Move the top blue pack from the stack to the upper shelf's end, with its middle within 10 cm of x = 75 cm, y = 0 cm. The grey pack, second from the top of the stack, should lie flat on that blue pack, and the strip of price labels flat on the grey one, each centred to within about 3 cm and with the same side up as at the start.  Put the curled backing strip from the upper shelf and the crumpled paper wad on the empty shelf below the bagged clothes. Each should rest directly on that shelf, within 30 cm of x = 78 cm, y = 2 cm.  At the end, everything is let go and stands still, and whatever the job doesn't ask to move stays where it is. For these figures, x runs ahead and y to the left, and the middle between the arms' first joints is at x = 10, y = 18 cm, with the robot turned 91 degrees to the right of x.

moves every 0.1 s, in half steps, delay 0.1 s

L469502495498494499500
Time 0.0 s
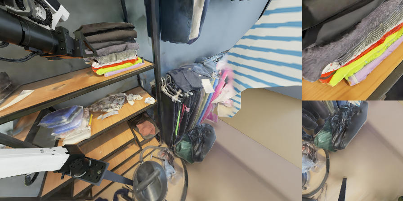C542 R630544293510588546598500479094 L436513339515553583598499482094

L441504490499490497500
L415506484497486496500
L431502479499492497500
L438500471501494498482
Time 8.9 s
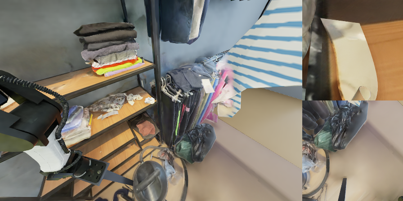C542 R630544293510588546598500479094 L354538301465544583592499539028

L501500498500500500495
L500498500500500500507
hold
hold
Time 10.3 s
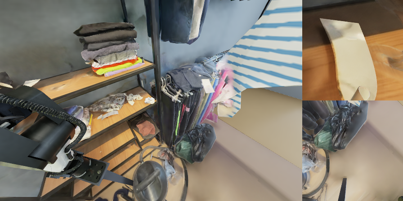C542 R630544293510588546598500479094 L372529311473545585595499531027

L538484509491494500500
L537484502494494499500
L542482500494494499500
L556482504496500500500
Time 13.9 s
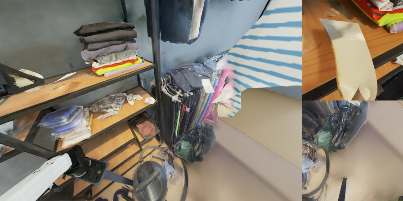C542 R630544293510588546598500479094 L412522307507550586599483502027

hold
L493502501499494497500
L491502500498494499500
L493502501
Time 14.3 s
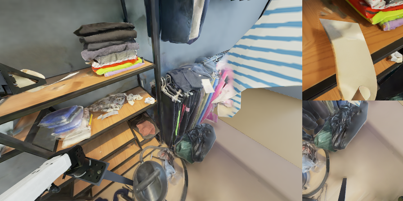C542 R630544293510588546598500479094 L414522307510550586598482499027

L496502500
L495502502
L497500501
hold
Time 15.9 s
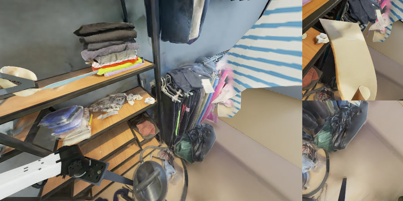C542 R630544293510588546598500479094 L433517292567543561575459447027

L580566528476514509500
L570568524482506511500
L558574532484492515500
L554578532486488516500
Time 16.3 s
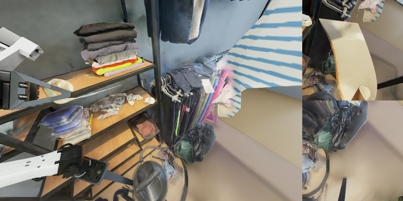C542 R630544293510588546598500479094 L445527294572552545568455442027

L542562528489488515500
L539566525491486515500
L539570520492486516500
L543588516491486520500
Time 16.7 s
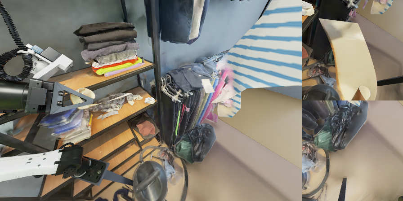C542 R630544293510588546598500479094 L453537297567561543573457448027

L534574518494486517500
L532574517494484517500
L531576514497484516500
L534590512496484518500
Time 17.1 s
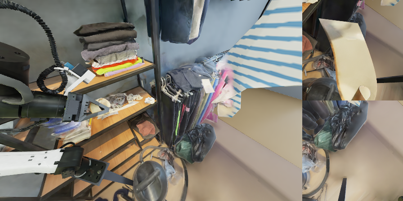C542 R630544293510588546598500479094 L458547297561567543578460452027

L528578511497486516500
L524578511497484516500
L524578509498482514500
L525592507499482517500
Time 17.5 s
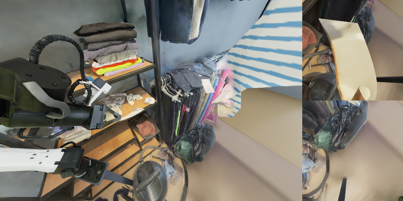C542 R630544293510588546598500479094 L464560298553572544583464458027

L519580507499484517500
L514580509500484515500
L512582508500482513500
L513596506501480516500
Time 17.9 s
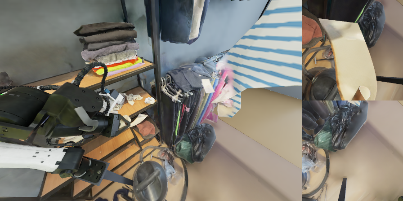C542 R630544293510588546598500479094 L469572298545577545588469465027

L506582505501484516500
L503582508502482514500
L499582513505480513500
L498600510505478518500
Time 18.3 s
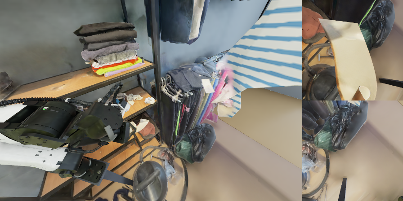C542 R630544293510588546598500479094 L472583298539579548592472471027

L491586509505482518500
L485582513506480516500
L480582519509478513500
L475598521511476518500
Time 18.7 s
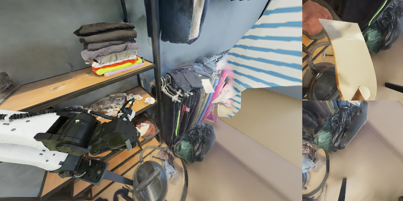C542 R630544293510588546598500479094 L473595298531580551595476479027

L472584518509480519500
L468578522511480518500
L461576526513478515500
L451592530515474520500
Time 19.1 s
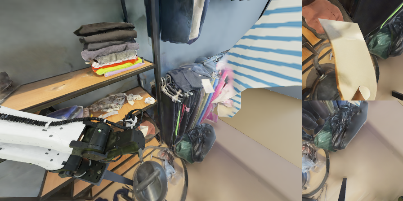C542 R630544293510588546598500479094 L473607300522580555597481488027

L448578526512478521500
L447572528515476520500
L443570533516474518500
L429584538516472523500
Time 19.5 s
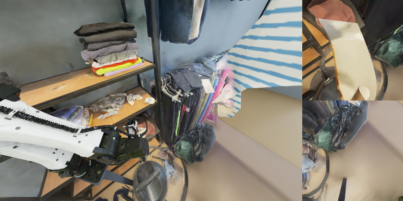C542 R630544293510588546598500479094 L470619303513579560599485497027

L429570533514476522500
L428564532515476520500
L426562532515474520500
L413574535515470525500
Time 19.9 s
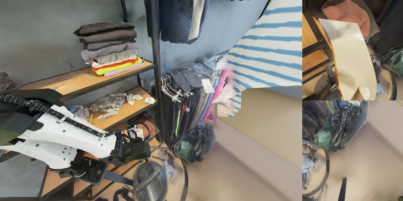C542 R630544293510588546598500479094 L465630306504577564599489508027

L416560529513476524500
L413556526514476522500
L410556527514474522500
L399566528515470525500
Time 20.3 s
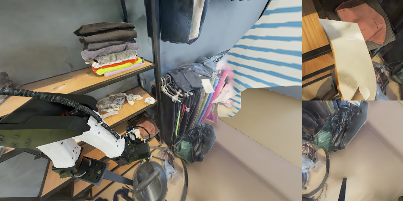C542 R630544293510588546598500479094 L459640310493574567598491519027

L408552523512474526500
L410546522513476524500
L414546524514474522500
L405556524514472522500
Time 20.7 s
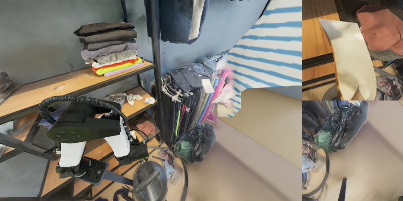C542 R630544293510588546598500479094 L450650313481571568595495532027

L416542518512478521500
L415538516512478521500
L413540517514476522500
L399550519512472526500
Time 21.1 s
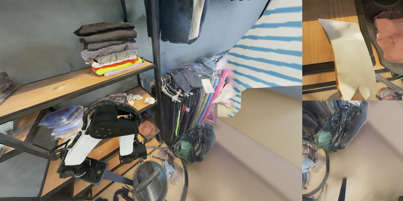C542 R630544293510588546598500479094 L442658316471568568590495544027

L405536511510478527500
L401530509510478527500
L399528508512476526500
L385536510511472529500
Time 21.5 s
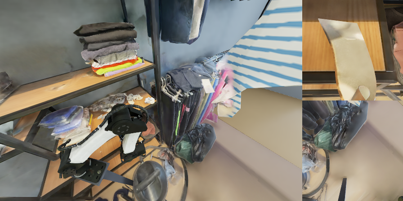C542 R630544293510588546598500479094 L433667319461564566583494555027

L397524503506478529500
L397518498506480529500
L395518498508478530500
L382526498507472532500
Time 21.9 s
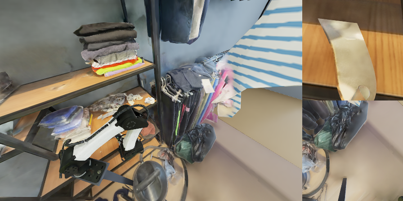C542 R630544293510588546598500479094 L424673322451559564575492566027

L376526491506472534500
L390520486503476532500
L406516483501484531500
L421508481497488530500
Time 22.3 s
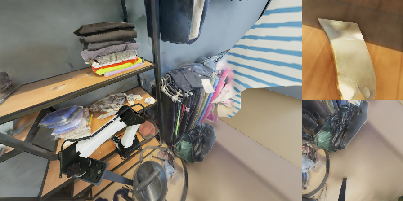C542 R630544293510588546598500479094 L411680323438553558563490577027

L431508477494492528500
L438510473488494525500
L444510469486496526500
L445512466485496524500
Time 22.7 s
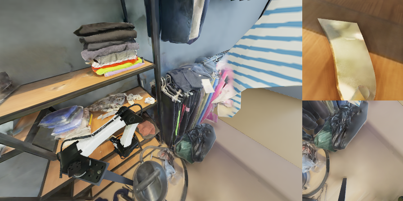C542 R630544293510588546598500479094 L406682325433548556558487580027

L448512465483496523500
L447512462481494522500
L447514462480494519500
L450514461480494519500
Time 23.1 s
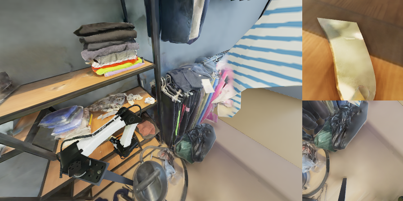C542 R630544293510588546598500479094 L404684325431546556557487581027

L453512458478496518500
L460510459478498518500
L461508460477498516500
L460506457477498516500
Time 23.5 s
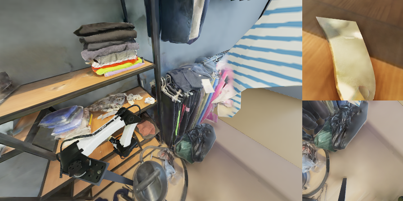C542 R630544293510588546598500479094 L403684325430545555556487582027

L460506457477498516500
L460506457477498516500
L463504461480498515500
L471502467482498514500
L479500475484500510500
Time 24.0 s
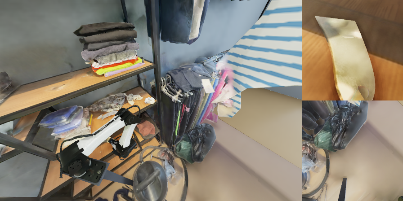C542 R630544293510588546598500479094 L400685323428544553556492583027

L483498479487500509500
L489498486490500507500
L493498488493500506500
L494498493
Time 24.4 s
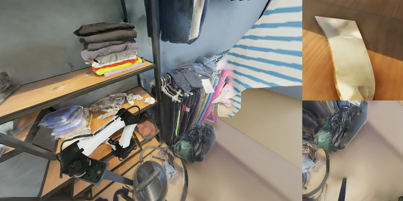C542 R630544293510588546598500479094 L398685321426544551556497583027

L497498496
hold
L501498503
L501498503
L503498504
L501498503
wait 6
L502498501501502498535
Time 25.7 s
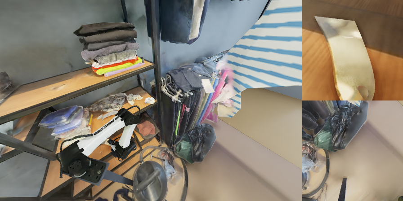C542 R630544293510588546598500479094 L398685320426545550556500583027

L501498503501502498535
L503498504503500499519
L506500507
L506502507
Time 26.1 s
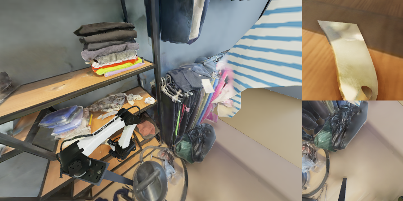C542 R630544293510588546598500479094 L397685319426545550556500583061

L506502507
L523494502501506498500
L538488498500510496500
L546482495498512495500
L536484499498506495500
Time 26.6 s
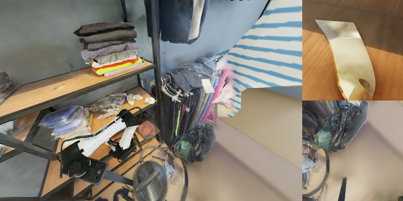C542 R630544293510588546598500479094 L399685319428545553559500581061

L528482497498502495500
L519482491497502496500
L518480489
L518480489496504500500
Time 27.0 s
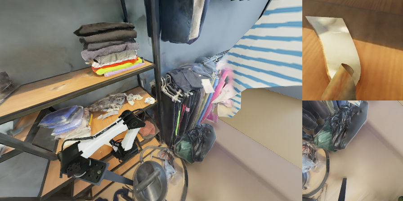C542 R630544293510588546598500479094 L404683319431546556563498578061

L518478491
L516480490496502500500
L514478489
L511480490496502500500
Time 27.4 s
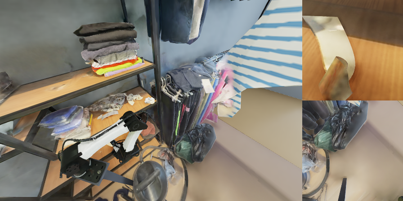C542 R630544293510588546598500479094 L407682318433546558565498576061

L506482492
L502486492
L501488494
L503488495
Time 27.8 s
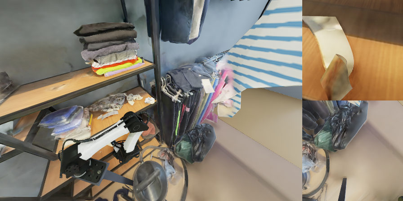C542 R630544293510588546598500479094 L408681318434546559566498575061

L502488496
L502490496
L501494498
L499498497
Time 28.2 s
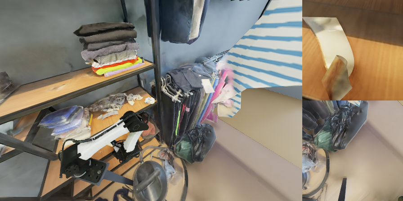C542 R630544293510588546598500479094 L408680317434547558566499576061

hold
hold
hold
hold
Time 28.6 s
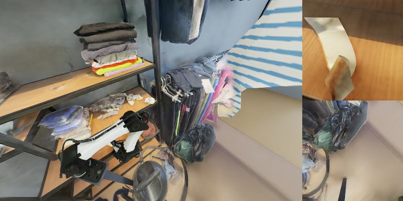C542 R630544293510588546598500479094 L408680317433547558565500576061

hold
L528462493489512504500
L555426486478522510500
L570392477470530517500
L564382472468528521500
L529372467466520530533
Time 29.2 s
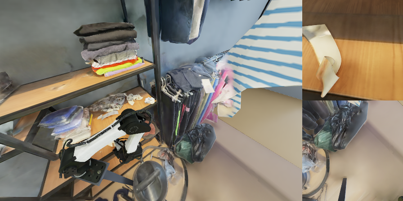C542 R630544293510588546598500479094 L419668316441551563575506566061

L498362466466514539533
L481356475465510546517
L476352485465510548500
L470348493466512550500
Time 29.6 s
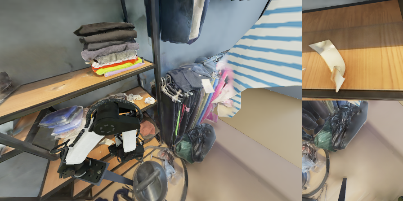C542 R630544293510588546598500479094 L425646313442553562579520558093

L466346497465514552500
L460344501465514552500
L455344506466514555500
L448342513468512555500
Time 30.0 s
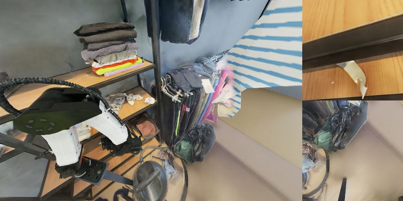C542 R630544293510588546598500479094 L423623313438552559579538549093

L449340520469512556500
L451338530473510554500
L453336535476510551500
L467380529482510543500
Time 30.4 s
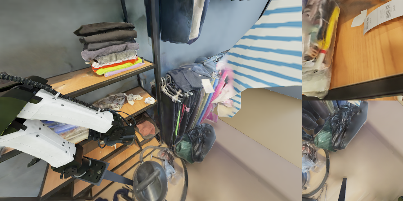C542 R630544293510588546598500479094 L415601315430547554571557542093

L482424520487510533500
L498462514491510524500
L506476516496508514500
L509482518498506508500
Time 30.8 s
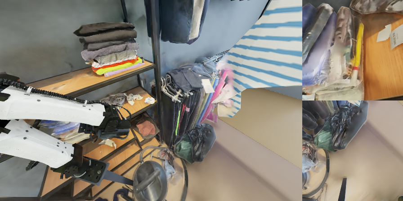C542 R630544293510588546598500479094 L411590316426541552563568536093

L511484518500504504500
L510488516
L506492511
L502498505
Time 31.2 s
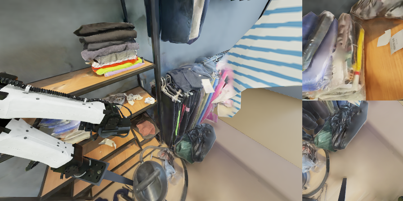C542 R630544293510588546598500479094 L412588318426540554563570535093

hold
hold
hold
hold
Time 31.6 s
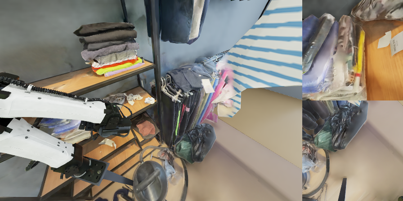C542 R630544293510588546598500479094 L412588319426539554562570534093

L490502507496504494500
L481502513492508489500
L475502517492512485500
L475506517490516484500
L478512518489520490500
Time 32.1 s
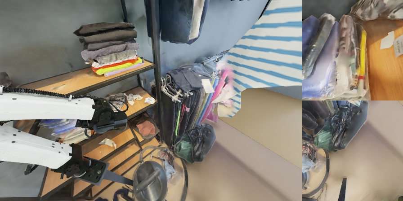C542 R630544293510588546598500479094 L408586320428545553565569531093

L483512523488522492500
L485510524492522494500
L486508525494522495500
L486508525496524494500
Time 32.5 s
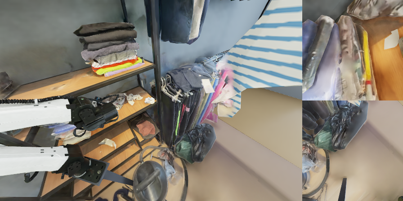C542 R630544293510588546598500479094 L403586321432550553569569523093

L486506526498524495500
L487504527502524492500
L491504529504524491500
L492502532509526491500
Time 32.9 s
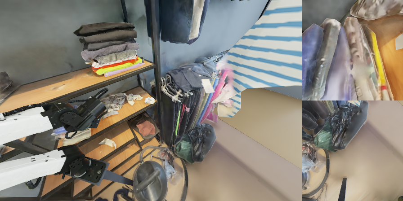C542 R630544293510588546598500479094 L396584322435551556569571515093

L491500533513528491500
L492494536518532495500
L496488542522536499500
L496482547524538505500
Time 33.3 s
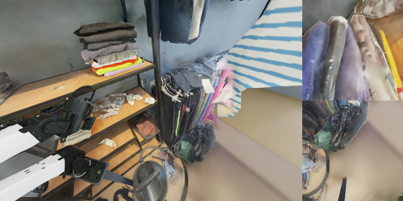C542 R630544293510588546598500479094 L389585321438551559569571512093

L494474550528540511500
L488470550533536511500
L490464550536534508500
L497458549537530506500
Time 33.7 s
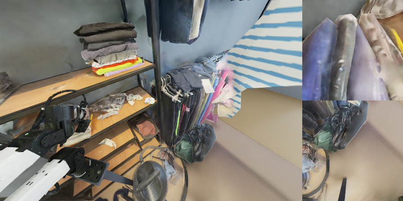C542 R630544293510588546598500479094 L381586321439546564566575509093

L503456550539528501500
L507456547541526497500
L506456545543520493500
L510456544542520495500
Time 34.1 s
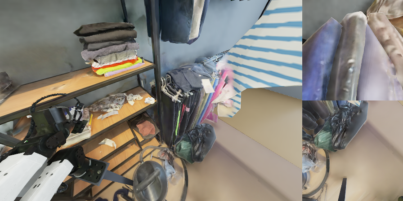C542 R630544293510588546598500479094 L377586321440544567567574511093

L515462543538520498500
L516468541537518502500
L515470538534516503500
L514468537533516504500
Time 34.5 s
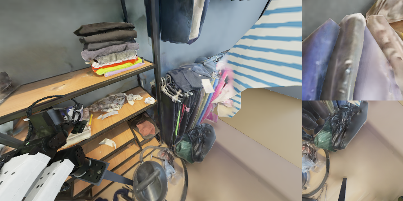C542 R630544293510588546598500479094 L377587322443543570569571513093

L514464535531514504500
L513464535531514504500
L513464533530514503500
L513464533530514503500
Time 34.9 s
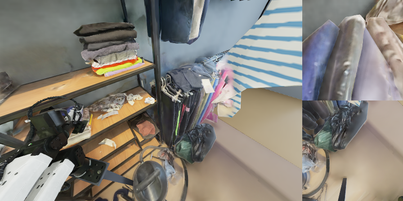C542 R630544293510588546598500479094 L377588322443541571569571514093

L513464533530514503500
L513464533530514503500
L512464530525512503500
L509464524522510504500
